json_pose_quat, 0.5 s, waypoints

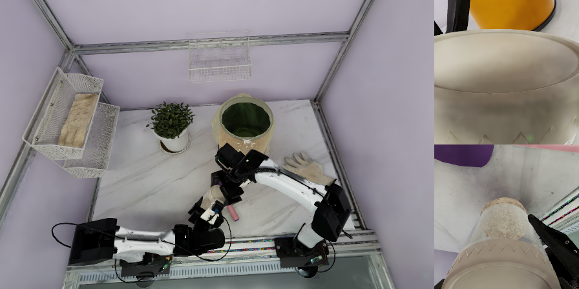R 178 9 162, -19 49 -85, -91 -42 -5, 79. L 157 45 106, 86 -28 -43, -45 -81 -38, 77. Camera -90 11 983, 51 -1 -86, -5 -100 -2
{"right": {"position": [0.178, 0.009, 0.162], "rotation": [0.166, -0.814, 0.512, 0.219], "gripper": 0.079}, "left": {"position": [0.157, 0.045, 0.106], "rotation": [0.031, -0.788, 0.307, -0.532], "gripper": 0.077}}

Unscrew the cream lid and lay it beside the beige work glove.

{"right": {"rotation": [0.188, -0.860, 0.429, 0.201], "gripper": 0.037}, "left": {"position": [0.157, 0.046, 0.106], "gripper": 0.036}}
